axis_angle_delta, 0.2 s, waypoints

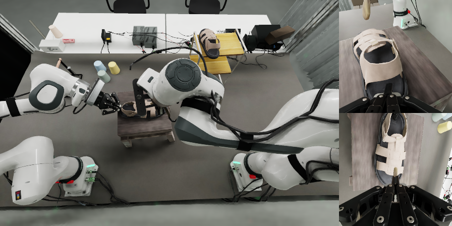R 262 38 403, 32 23 -92, 92 16 36, 3. L 269 216 305, -20 -75 -63, -96 28 -3, 1. Camera -22 -8 932, 40 -3 -92, -2 -100 2

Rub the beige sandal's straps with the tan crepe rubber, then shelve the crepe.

right position: -1.1 0.5 -1.8; rotation: -0.41 0.86 -0.29 3.5; gripper: 0.0
left position: 0.2 0.2 -2.2; rotation: 0.92 0.35 0.18 2.6; gripper: 0.0
